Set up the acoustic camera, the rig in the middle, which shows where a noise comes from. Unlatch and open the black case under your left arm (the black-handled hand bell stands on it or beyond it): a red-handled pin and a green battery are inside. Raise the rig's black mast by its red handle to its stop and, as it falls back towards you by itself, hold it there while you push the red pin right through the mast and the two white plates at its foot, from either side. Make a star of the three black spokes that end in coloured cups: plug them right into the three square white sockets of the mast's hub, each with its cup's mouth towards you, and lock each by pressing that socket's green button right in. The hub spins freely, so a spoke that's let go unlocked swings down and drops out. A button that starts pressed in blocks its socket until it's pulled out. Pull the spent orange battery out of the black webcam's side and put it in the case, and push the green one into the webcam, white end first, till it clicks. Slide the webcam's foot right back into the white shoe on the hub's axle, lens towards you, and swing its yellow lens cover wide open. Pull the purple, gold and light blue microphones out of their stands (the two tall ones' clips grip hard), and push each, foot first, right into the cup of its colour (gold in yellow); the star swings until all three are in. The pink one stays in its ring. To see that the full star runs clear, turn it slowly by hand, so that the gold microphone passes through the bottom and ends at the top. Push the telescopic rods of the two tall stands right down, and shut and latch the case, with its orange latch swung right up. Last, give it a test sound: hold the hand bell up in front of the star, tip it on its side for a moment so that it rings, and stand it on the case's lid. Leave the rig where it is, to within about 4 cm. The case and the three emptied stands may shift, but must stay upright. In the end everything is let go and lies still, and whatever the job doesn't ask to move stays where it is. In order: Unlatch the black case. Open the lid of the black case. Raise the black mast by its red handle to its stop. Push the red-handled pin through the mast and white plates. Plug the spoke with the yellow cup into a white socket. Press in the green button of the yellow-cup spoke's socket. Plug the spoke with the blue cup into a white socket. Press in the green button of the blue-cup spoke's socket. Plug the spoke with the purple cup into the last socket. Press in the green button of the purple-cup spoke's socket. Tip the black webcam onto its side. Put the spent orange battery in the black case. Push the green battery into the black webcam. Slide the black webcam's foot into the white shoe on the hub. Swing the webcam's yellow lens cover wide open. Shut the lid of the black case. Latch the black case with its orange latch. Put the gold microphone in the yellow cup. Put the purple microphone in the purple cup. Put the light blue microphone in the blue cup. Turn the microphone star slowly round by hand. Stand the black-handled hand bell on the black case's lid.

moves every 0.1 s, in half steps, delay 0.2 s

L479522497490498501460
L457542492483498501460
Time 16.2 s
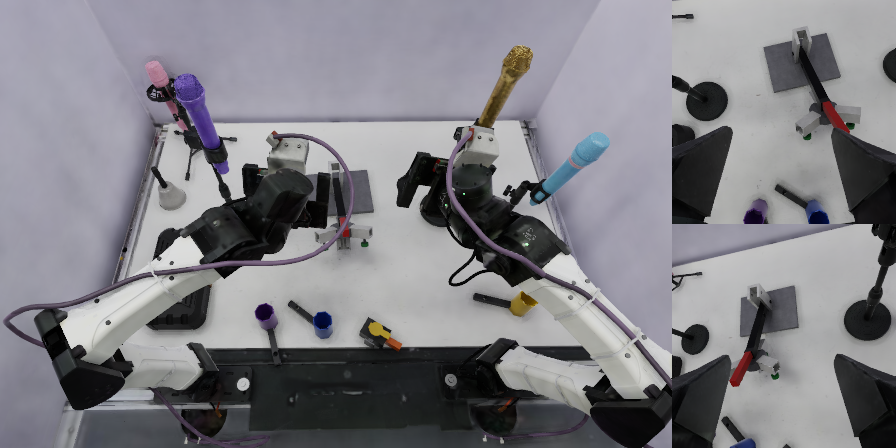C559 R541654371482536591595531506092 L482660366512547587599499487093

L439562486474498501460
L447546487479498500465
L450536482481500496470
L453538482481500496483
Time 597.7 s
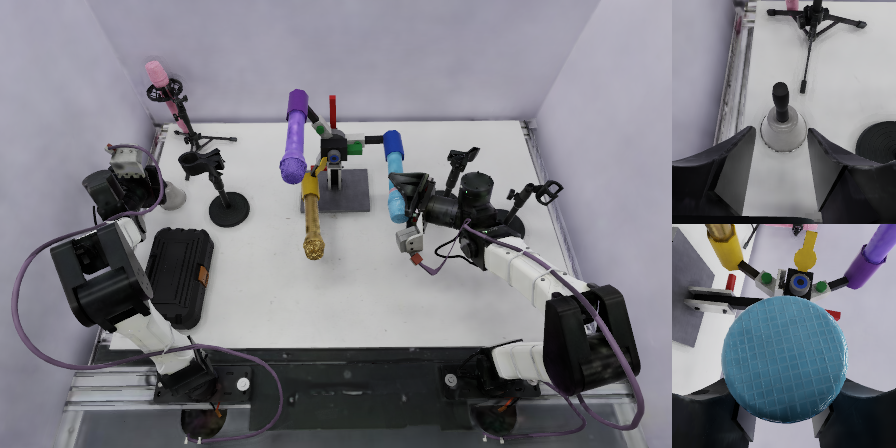C559 R529676386409518538483402507039 L386705408497535594600499504050

R492444509
R486446509500504497490
R485446510
R481450511500504497490
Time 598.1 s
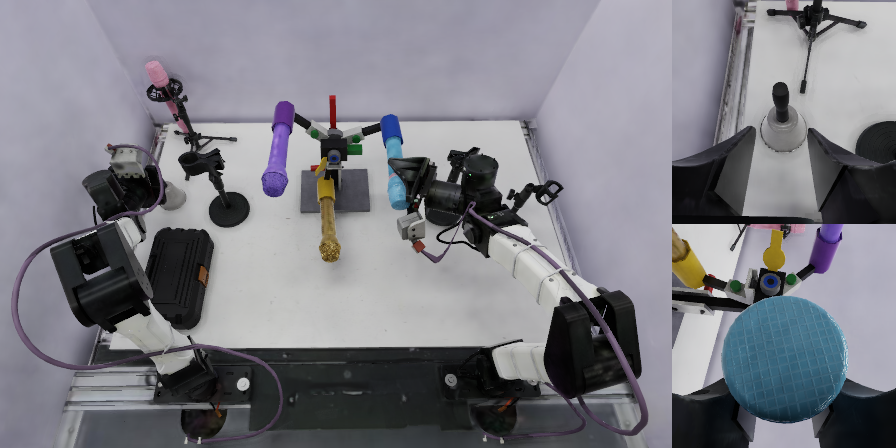C559 R527667387408518536484402506039 L386705408497535594600499504050

R480458514497506497490
R477466517496508495490
R473468515495508497490
R470466517495510497490
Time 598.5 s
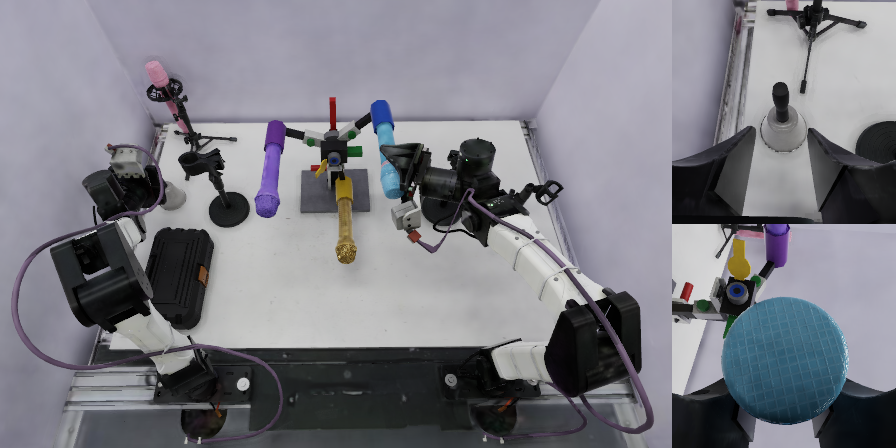C559 R522658387407517533483401504039 L386705408497535594600499504050

R467466517496510498490
R465470517494510500490
R463472518496512498490
R470480517496512498490
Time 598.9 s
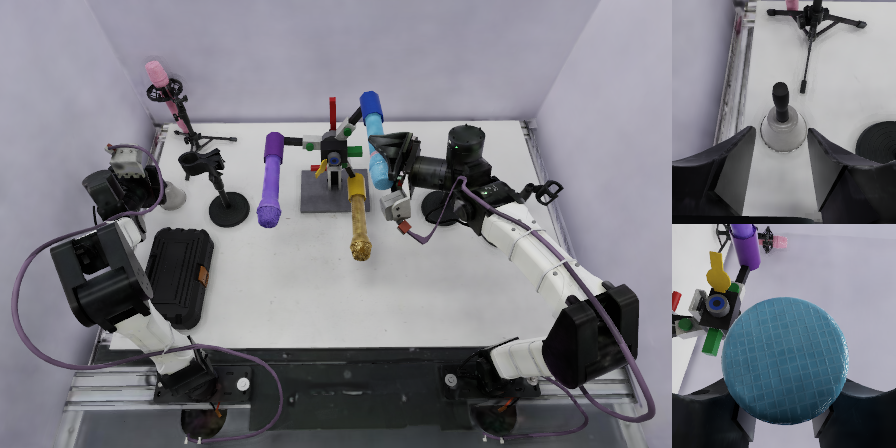C559 R515652388407518532483402505039 L386705408497535594600499504050

R480486517496512498490
R490492516496512498490
R493494514496512498490
R490494513496510498490
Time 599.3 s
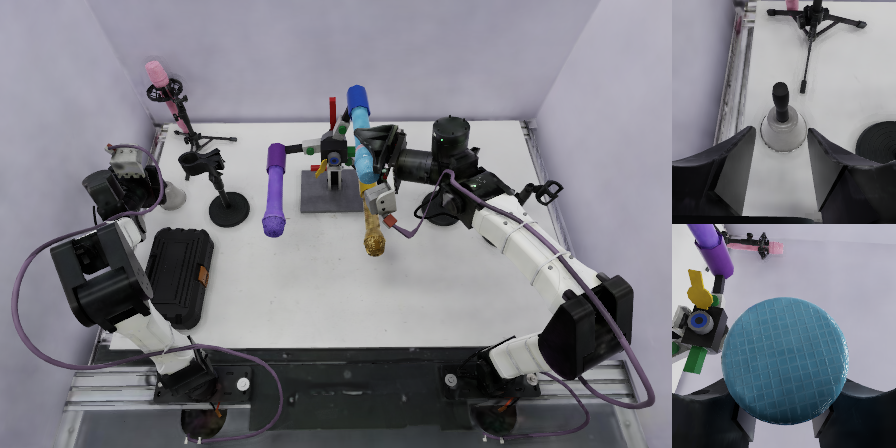C559 R510649388407519532482402506039 L386705408497535594600499504050

R490494513499510498490
R494496515499510498490
R500498513500510500490
R504500515500510500490
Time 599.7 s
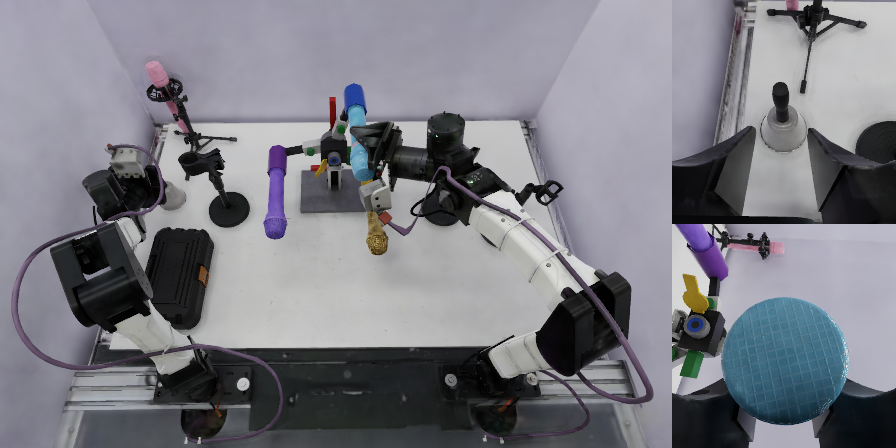C559 R508648389407520532482402507039 L386705408497535594600499504050

R506500513500510500490
R506500513500510500490
R506500513500510500490
R506500513500510500490
R506500510500508500490
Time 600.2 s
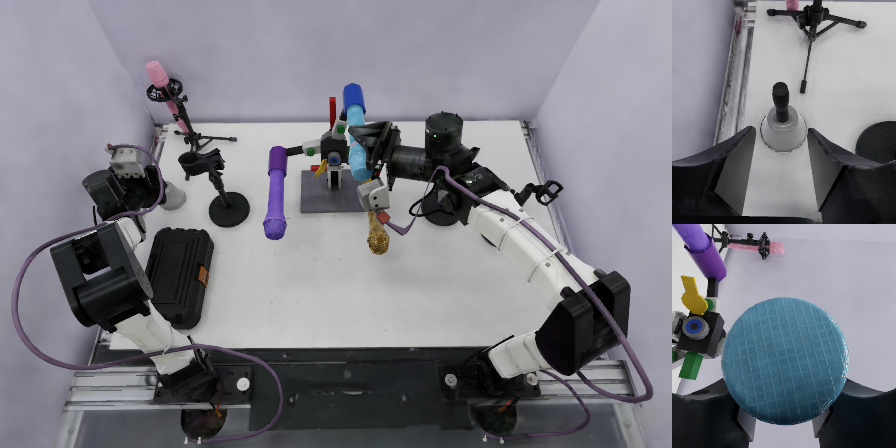C559 R508648389408520533482402508039 L386705408497535594600499504050

R505500509
R504500507
R504500505
R504500505
